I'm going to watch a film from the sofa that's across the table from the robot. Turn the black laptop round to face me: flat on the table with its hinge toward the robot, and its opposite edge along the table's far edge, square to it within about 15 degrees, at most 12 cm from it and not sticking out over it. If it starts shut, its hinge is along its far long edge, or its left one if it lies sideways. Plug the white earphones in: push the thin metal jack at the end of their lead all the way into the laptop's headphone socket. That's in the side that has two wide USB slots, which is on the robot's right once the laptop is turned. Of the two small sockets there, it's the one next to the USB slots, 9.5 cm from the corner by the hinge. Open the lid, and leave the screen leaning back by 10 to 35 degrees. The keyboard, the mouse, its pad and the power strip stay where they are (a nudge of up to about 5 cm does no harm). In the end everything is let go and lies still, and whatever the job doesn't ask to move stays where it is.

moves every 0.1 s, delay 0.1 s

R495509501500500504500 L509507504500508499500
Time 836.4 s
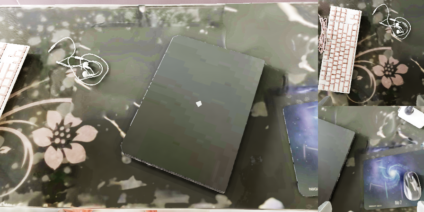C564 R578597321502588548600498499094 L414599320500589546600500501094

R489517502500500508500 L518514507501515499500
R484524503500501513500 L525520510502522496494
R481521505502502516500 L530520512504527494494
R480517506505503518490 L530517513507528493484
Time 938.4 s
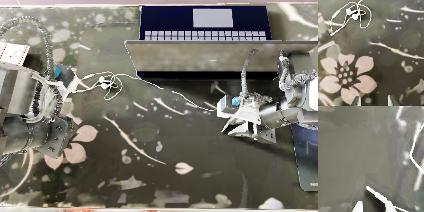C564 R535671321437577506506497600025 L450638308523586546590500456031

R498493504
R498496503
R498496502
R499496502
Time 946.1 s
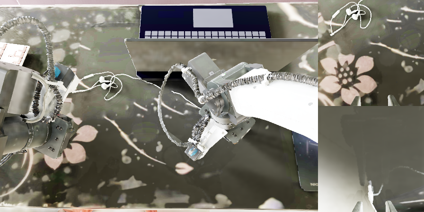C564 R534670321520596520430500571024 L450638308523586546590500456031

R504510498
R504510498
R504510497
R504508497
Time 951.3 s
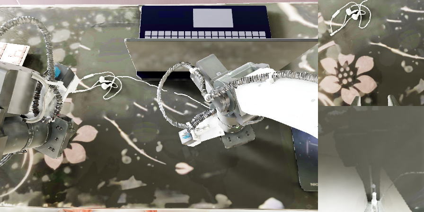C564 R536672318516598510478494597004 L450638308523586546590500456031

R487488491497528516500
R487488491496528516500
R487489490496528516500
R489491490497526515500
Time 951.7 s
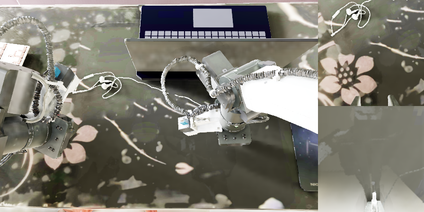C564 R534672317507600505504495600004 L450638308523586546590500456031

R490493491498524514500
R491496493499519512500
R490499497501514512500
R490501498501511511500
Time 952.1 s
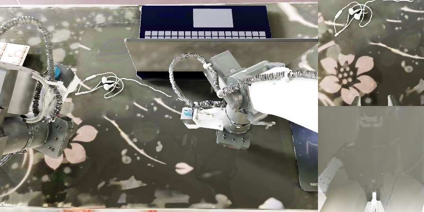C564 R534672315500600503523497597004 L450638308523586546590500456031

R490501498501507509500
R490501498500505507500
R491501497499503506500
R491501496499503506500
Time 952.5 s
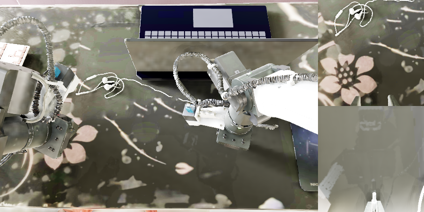C564 R534672315498600505527496596004 L450638308523586546590500456031

R491501496499502506500
R491501496499502506500
R491501496499502506500
R491501496499502506500
R491501496499502506500
R491501496498501506500
R491501496498501506500
R491500496499501506500
R491500496499501506500
R493502496499501506509
R495503496499501507500
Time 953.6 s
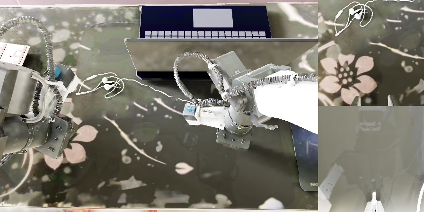C564 R534672315497600505528496596004 L450638308523586546590500456031

R495503496500501511500
R494504496501501514500
R494504496503500518500
R494505496503499520500
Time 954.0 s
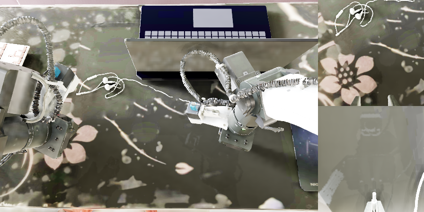C564 R534672315488599508531496595004 L450638308523586546590500456031

R494504496504498522500
R494504497505497523500
R494504496506496523500
R494504496506496523500
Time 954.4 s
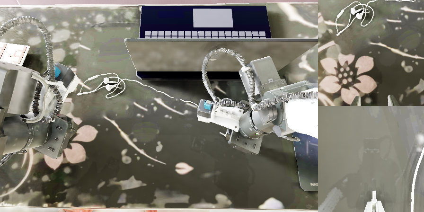C564 R534672315466593514533498594004 L450638308523586546590500456031

R493504495506496523500
R493504495507496523500
R494504495507495522500
R494504494507495520500
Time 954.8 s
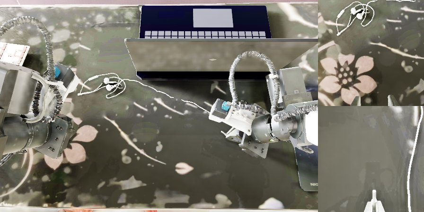C564 R534671316445581521533498594004 L450638308523586546590500456031

R495503495506495517500
R495503494504496515500
R495503494503496511500
R496502494501497507500
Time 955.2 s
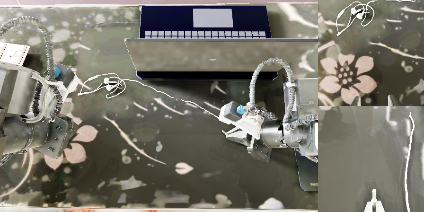C564 R533671316432569525532498595004 L450638308523586546590500456031

R497503494500497503500
R497503493
R497504493
R497504493
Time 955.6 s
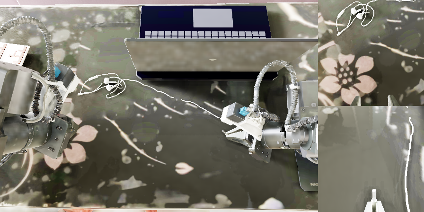C564 R533671316430567525531497595004 L450638308523586546590500456031

R497504493
R498504493
R498504492
R498504493
R498503494
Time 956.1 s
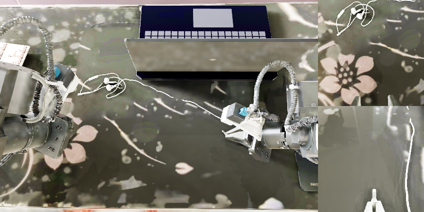C564 R533671316430567525530497595004 L450638308523586546590500456031

R499503494
R499503494
R499503494
R499503494
R499503494
R499503494
R498503494
R498503494
R499503494
R500503494
R499504495494500494504
R499504496491500488500
R500504496491500488514
R501503496492501491500
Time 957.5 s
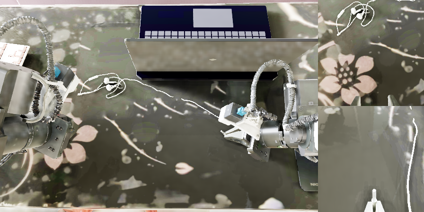C564 R532671316433571522528496596008 L450638308523586546590500456031

R504504494493503494500
R503504492492502496491
R502503491493502497494
R503503493494502496495
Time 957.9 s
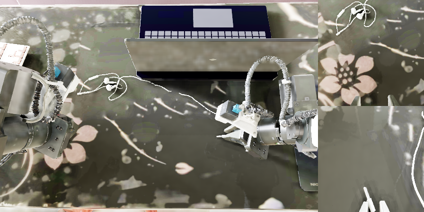C564 R532671316434572521528498596008 L450638308523586546590500456031

R503503495495502496500
R503503495495502496500
R503503495495502496500
R503503496496502496500
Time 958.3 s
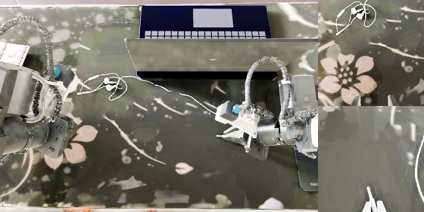C564 R532671316434572521529499596007 L450638308523586546590500456031

R503503496496502496500
R503503496496502496500
R503503496496502496500
R503503496496502496500
R503503496496501496500
R503503496496501496500
R503503496496501496500
R503503496496501496500
R503503496496501496500
R503503496496501496500
R503503496496501496500
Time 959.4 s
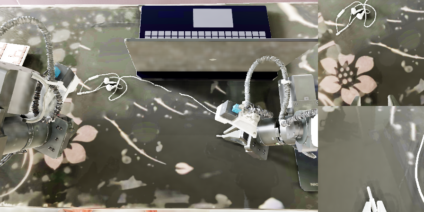C564 R532671316434572521529499596007 L450638308523586546590500456031

R503503496496501496500
R503503496497501497500
R503503496497501498500
R503503496497501498500
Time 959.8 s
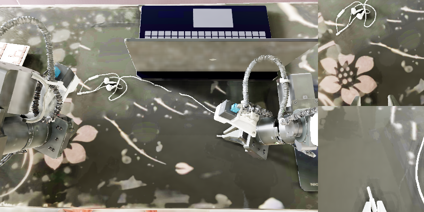C564 R532671316435573520529499596007 L450638308523586546590500456031

R503503496497501498500
R503503496497501498500
R503503496498501498500
R503503496498501498500
R503503496498501498495
R503503496498501498495
R503502496498501498495
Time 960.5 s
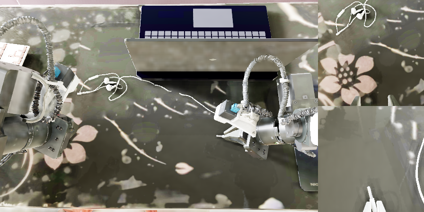C564 R532671316435573520529500596006 L450638308523586546590500456031

R503502496498501498495
R503503496498501498495
R503503496498501498504
R503503496498501498500
R503503496498501498500
R503503496498501498500
R503503496498501498500
R503503496498501498500
R503503496498501498500
R503503496498501498500
R503502496498501498500
R503503496498501498500
R503503496498501498500
R503503496498501498500
R503503496498501498500
R503500496498501498490
R503497496498501498494
R504490496
R505484497
R506486499
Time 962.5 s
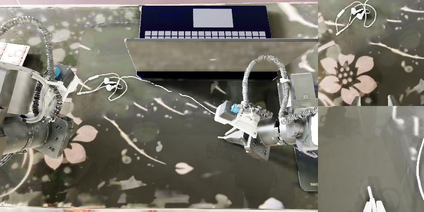C564 R534671314439577518530502595006 L450638308523586546590500456031

R505488503
R501488508505499504494
R499487509506499505494
R498488510506499505494
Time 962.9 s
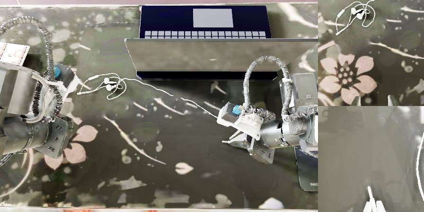C564 R535671312440579515531505595006 L450638308523586546590500456031

R498488510506499505494
R498487510506499505494
R497487510506499505494
R497488510506499505494
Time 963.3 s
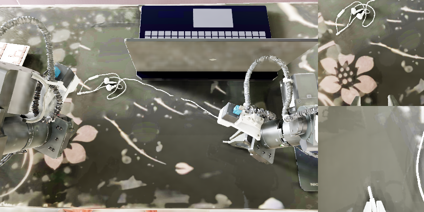C564 R535671312440579515530504595006 L450638308523586546590500456031

R497487510506499505494
R497487510506499505494
R497487510506499505494
R497487510506499505494
R497488510506499505494
R496488510506499504494
R495488509505499504494
R495488509505499504494
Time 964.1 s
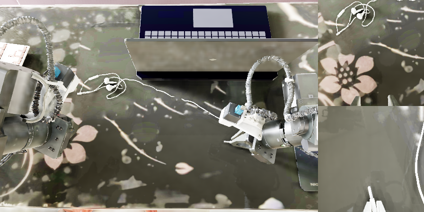C564 R536671312440579516531505595006 L450638308523586546590500456031

R495488510506499504494
R495488510506499504494
R495488510506499504494
R502476510506499504494
R509464510506499504494
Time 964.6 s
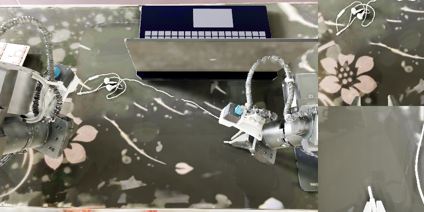C564 R536671312440579515531506595006 L450638308523586546590500456031

R516455511507499504494
R518453509506497505494
R523463504505498504494
R528472501504499504494
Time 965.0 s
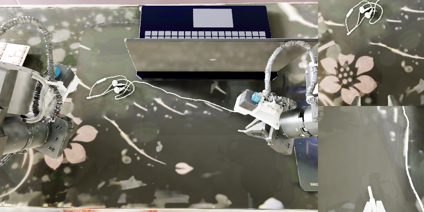C564 R546660316443579520534501594006 L450638308523586546590500456031

R521479500505498504494
R523481503507498503494
R526482506508499503494
R528484508508500503494
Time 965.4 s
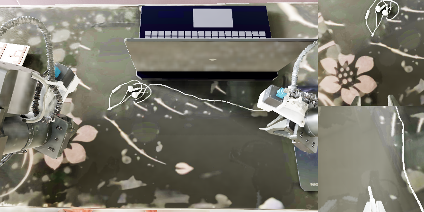C564 R556657315445580522537500593006 L450638308523586546590500456031

R531486511508500502494
R531489513508500502494
R528490513507500502494
R528491518508500501494
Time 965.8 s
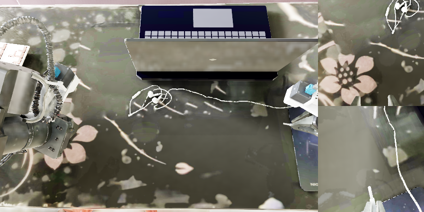C564 R569655317448581528542496591006 L450638308523586546590500456031

R529491523508500500494
R524492523507500500494
R524493528507497499494
R524494531507495499494
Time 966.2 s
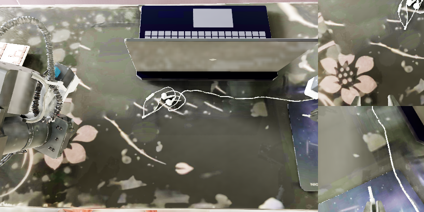C564 R578654322450581531543492590006 L450638308523586546590500456031

R522496530506495499495
R521497533506495499495
R518498535506494498495
R516498536506494499495
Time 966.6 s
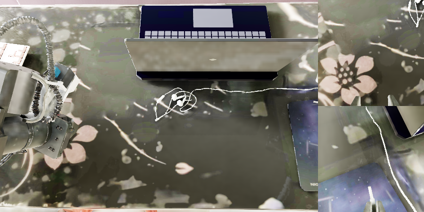C564 R586654332451581532538487592006 L450638308523586546590500456031

R514500539505494498495
R512501541505494498495
R508501537505494499495
R501503540504494500495
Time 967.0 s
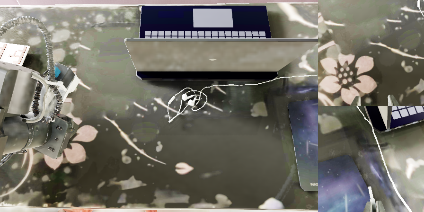C564 R593655343453582533534482593006 L450638308523586546590500456031

R497505542503494501495
R496504535503496501495
R491507535502497502495
R487509537502498503495
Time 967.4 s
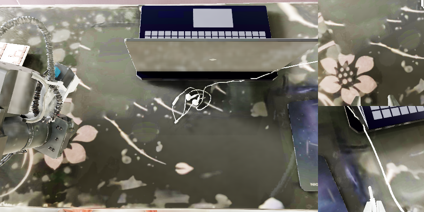C564 R593656353453583531528481594006 L450638308523586546590500456031

R489507534502498503495
R484510536502499504495
R482511538501499504495
R485508534502500503495
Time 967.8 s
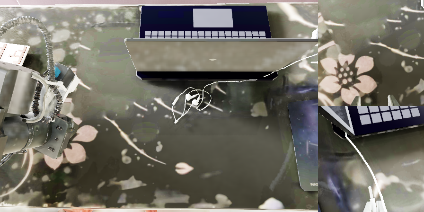C564 R591659362452583530526481595006 L450638308523586546590500456031

R482510534502499504495
R482510531501500504495
R486508530502500503495
R483510523502501504495
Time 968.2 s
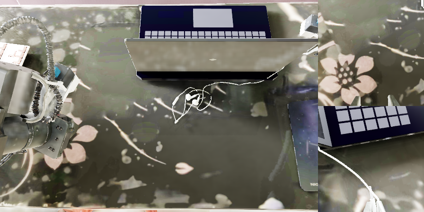C564 R587662370451582529524481595006 L450638308523586546590500456031

R481510517501501504495
R485508515502501503495
R485510515503501503495
R486511516504501502495
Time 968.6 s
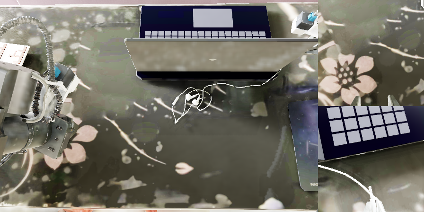C564 R583663371450583527525483596006 L450638308523586546590500456031

R487512515504501502495
R488512513503500502495
R488511513504500503495
R488512513504500503495
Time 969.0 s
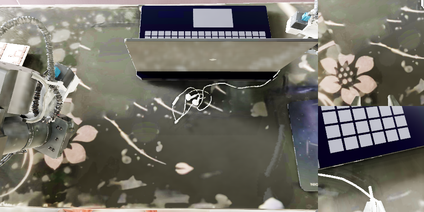C564 R581664373451583528525483595006 L450638308523586546590500456031

R487513512503500503495
R485513512503500503495
R487512511503500503495
R489512511503500503495
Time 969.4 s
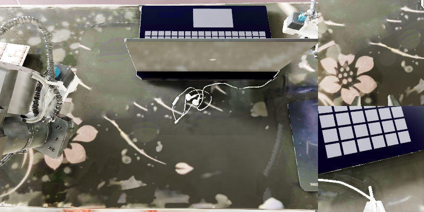C564 R579666373451583528524483595006 L450638308523586546590500456031

R492510510503501503495
R493509510503501503495
R493509510503500503495
R493508510503500503495
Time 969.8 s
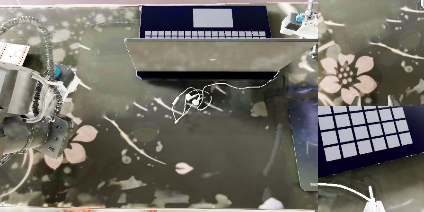C564 R579666373451582528525483595006 L450638308523586546590500456031

R493508510503500503495
R493508510503500503495
R493508510503500503495
R493508510503500503495
R493507509503500502495
R494503507503500502495
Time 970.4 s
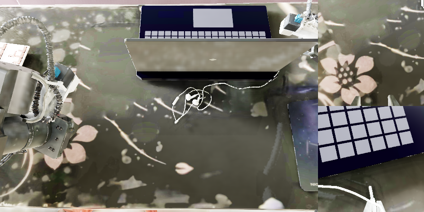C564 R578668375451582528525482595006 L450638308523586546590500456031

R495499504503499502495
R497498503502500502495
R497498502502500503495
R497498501502500503495
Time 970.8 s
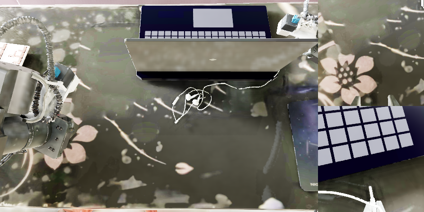C564 R578669375451582529525482595006 L450638308523586546590500456031

R497498501502499503495
R497497501
R497496502
R497496502
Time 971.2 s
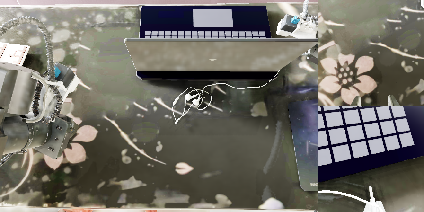C564 R578669375451582529526482595005 L450638308523586546590500456031

R498496502
R498496502
R498496502
R495497502501498501504
R492497502501496501500
R491497503501495500500
R489496503501494500500
R490495503501493499500
R493494501500495499500
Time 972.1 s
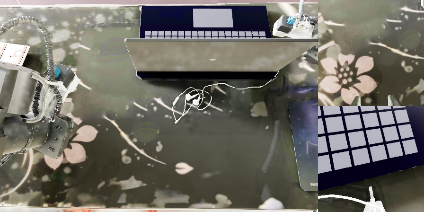C564 R575670376450582528522481596005 L450638308523586546590500456031

R496494499500496499500
R499495498
R500495498
R500495498
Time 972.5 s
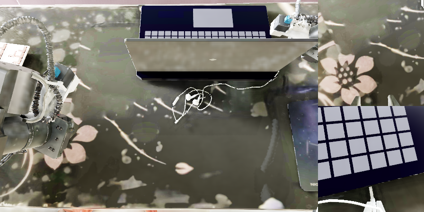C564 R574670377450582527521481596005 L450638308523586546590500456031

R500495498
R500495499
R500495498
R500495498
R500495498
R500495499
R500495499
R500496499
R500497498
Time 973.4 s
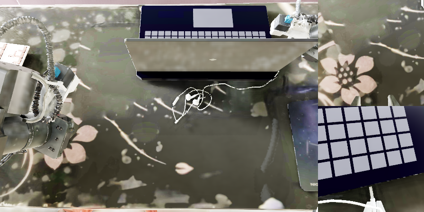C564 R574669377450582527520481596005 L450638308523586546590500456031

R500498498
R500498498
R500497499
R500497499
R500498498
R500498499
R500497499
R500498499
R500497499
R499497498
R498498498499498500500
R496498498
R494498498
R492498499499497500500
R492498499499497500500
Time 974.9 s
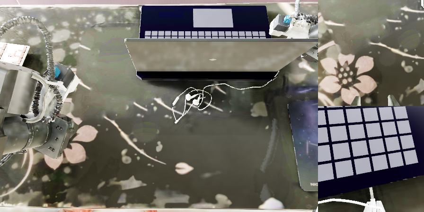C564 R573669376450582526519481596005 L450638308523586546590500456031

R492497499499497500500
R492497499
R492498499
R492498499
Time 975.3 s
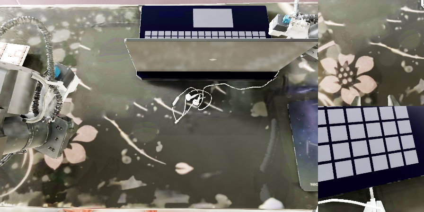C564 R573669376450583526519481596005 L450638308523586546590500456031

R492498499
R492498499
R492498499
R492498499
R492498499
R492498499
R493498499
